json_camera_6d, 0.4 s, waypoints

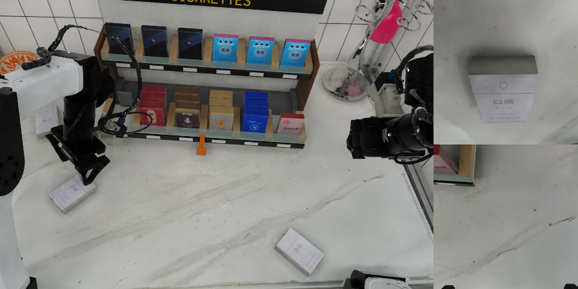R 291 -2 668, -5 12 99, 100 0 5, 70. L -306 52 764, -28 75 60, 72 58 -39, 83. Camera 742, 5 -59 -80
{"right": {"position": [0.291, -0.002, 0.668], "rotation": [-0.007, -0.993, 0.115, 0.999, -0.002, 0.050], "gripper": 0.070}, "left": {"position": [-0.306, 0.052, 0.764], "rotation": [0.634, -0.320, 0.704, 0.721, 0.575, -0.387], "gripper": 0.083}}

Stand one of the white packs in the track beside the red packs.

{"right": {"position": [0.291, -0.002, 0.668], "rotation": [-0.007, -0.993, 0.114, 0.999, -0.002, 0.050], "gripper": 0.070}, "left": {"position": [-0.310, 0.086, 0.813], "rotation": [0.619, -0.334, 0.710, 0.735, 0.566, -0.374], "gripper": 0.084}}
